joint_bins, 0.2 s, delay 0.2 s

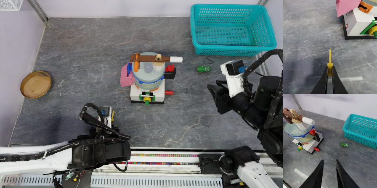R joints 14 35 38 -37 -9 -7, 235 -221 206, 76 35 -54, 42 -91 0, 29. L joints -81 66 26 -38 -45 -72, 141 140 55, 71 -5 -70, -8 -100 -1, 11. Camera 5 -2 693, 38 3 -92, 1 -100 -3

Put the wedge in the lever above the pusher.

117 125 118 145 109 112 76 130 120 144 109 128 130 0
